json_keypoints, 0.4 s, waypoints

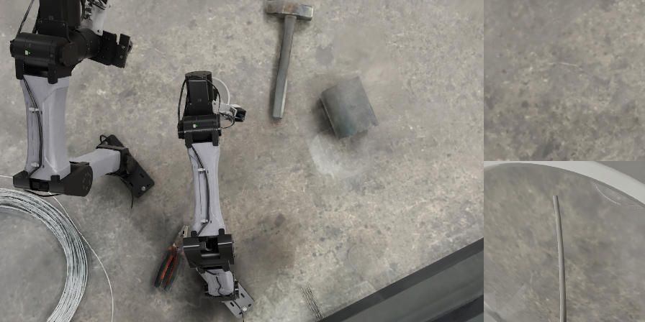R 292 210 162, 18 45 -88, -77 -49 -41, 2. L 218 406 312, 39 23 -89, 50 -86 0, 92. Camera 241 -27 1134, 3 4 -100, 76 -65 0
{"right": {"points": [270.4, 156.3, 266.9, 300.0, 215.8, 166.4, 283.0, 204.9, 157.4]}, "left": {"points": [171.2, 377.9, 419.1, 246.2, 357.2, 312.0, 190.0, 454.0, 312.4]}}

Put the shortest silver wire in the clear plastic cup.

{"right": {"points": [285.3, 161.2, 245.2, 294.1, 208.4, 134.8, 277.9, 197.4, 130.6]}, "left": {"points": [171.5, 377.5, 419.2, 246.6, 356.7, 312.1, 190.4, 453.6, 312.5]}}
